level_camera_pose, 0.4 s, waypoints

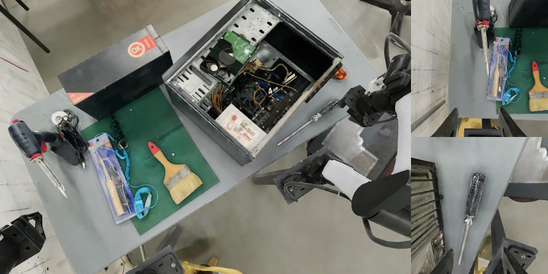R 426 670 221, -3 99 15, 74 12 -66, 54. L -358 480 -78, -26 88 40, 85 1 53, 45. Camera 796, 0 98 20, 100 0 0
R606668305497599515574512434054 L411620230474588540585501553045

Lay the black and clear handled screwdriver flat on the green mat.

R604685312494599513557515419055 L411621230474588539585501553046
